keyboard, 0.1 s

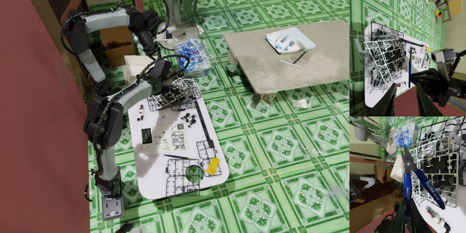R -68 807 704, 0 70 71, 37 66 -65, 11. L -70 758 777, 51 69 -51, 20 -68 -71, 40. Camera 1223, 0 85 53, 100 0 0

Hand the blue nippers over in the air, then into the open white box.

R> w1 x5 L> d1 f1 s2
